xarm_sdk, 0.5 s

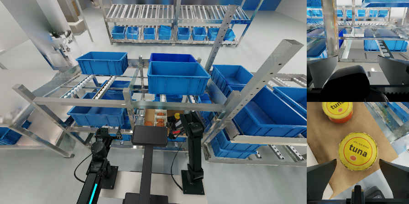R 394 -213 14, 46 -27 -85, -52 -86 0, 83. L 245 255 259, 100 -3 -9, 3 100 -1, 84. Camera -113 -30 951, 65 3 -76, 5 -100 0
right.set_servo_cartesian([393.9, -212.5, 13.9, 180.0, -32.1, -31.0])
right.set_gripper_position(844)
left.set_servo_cartesian([244.8, 255.0, 259.0, -174.4, 84.8, -176.3])
left.set_gripper_position(850)

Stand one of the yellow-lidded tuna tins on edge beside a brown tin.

right.set_servo_cartesian([398.8, -214.4, 10.5, 180.0, -32.1, -30.4])
right.set_gripper_position(470)
